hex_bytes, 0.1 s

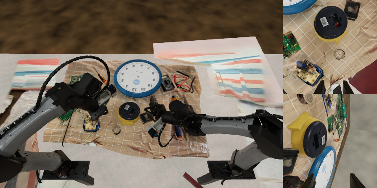R 39 729 384, -80 41 43, -37 -91 19, 49. L -163 656 357, 32 91 26, 65 -1 -76, 26. Camera 876, 0 83 56, 100 -1 0

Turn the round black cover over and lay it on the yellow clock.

8067FE7FC800800800782800800800800800800B91
